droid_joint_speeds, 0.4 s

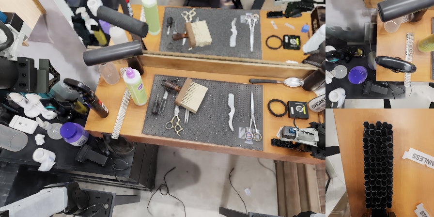R joints -21 100 53 -48 -13 -105, 254 -367 19, 1 24 -97, 99 -10 -1, 20. L joints 13 76 98 -84 5 11, 271 355 323, 49 2 -87, 1 -100 -1, 92. Camera 55 5 714, 38 12 -92, 13 -99 -7

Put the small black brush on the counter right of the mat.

[0.00, 0.00, 0.00, 0.00, 0.00, 0.00, 0.92, 0.00, 0.00, 0.00, 0.00, 0.00, 0.00, 0.00]
